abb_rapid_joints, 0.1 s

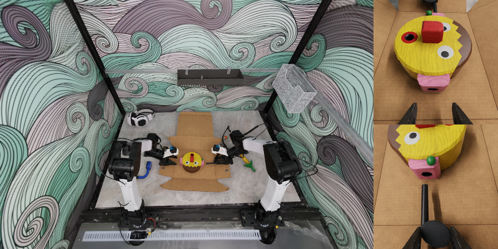R joints 12 108 61 -35 -43 -69, 304 -119 35, -6 68 -73, 99 -6 -14, 33. L joints -5 111 59 -37 54 86, 304 137 40, -7 -80 -59, -100 6 4, 40. Camera -128 62 890, 65 0 -76, -1 -100 -1
T_ROB_R: MoveAbsJ [12.5,108.5,60.5,-35.4,-42.9,-68.6], vmax, fine, tool0;
T_ROB_R: g_MoveTo 32.7;
T_ROB_L: MoveAbsJ [-4.9,110.9,59.4,-37.3,53.7,86.0], vmax, fine, tool0;
T_ROB_L: g_MoveTo 40.3;

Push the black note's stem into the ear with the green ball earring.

T_ROB_R: MoveAbsJ [12.5,106.8,58.5,-31.1,-43.8,-65.7], vmax, fine, tool0;
T_ROB_R: g_MoveTo 0.0;
T_ROB_L: MoveAbsJ [-5.6,111.8,59.0,-34.3,53.7,84.2], vmax, fine, tool0;
